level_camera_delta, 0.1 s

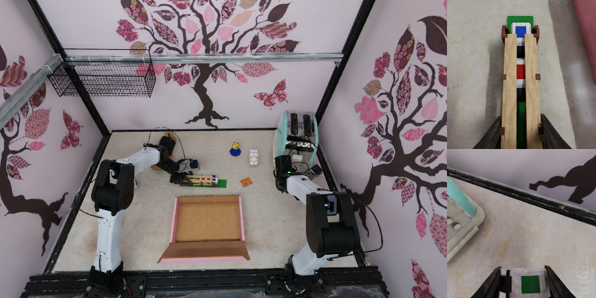R 341 797 483, 68 66 33, 43 1 -90, 47. L -146 851 553, 64 77 -3, -4 0 -100, 39. Camera 879, 0 76 65, 100 0 0

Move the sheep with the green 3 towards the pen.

R461507492499483501489 L500500500500500500481
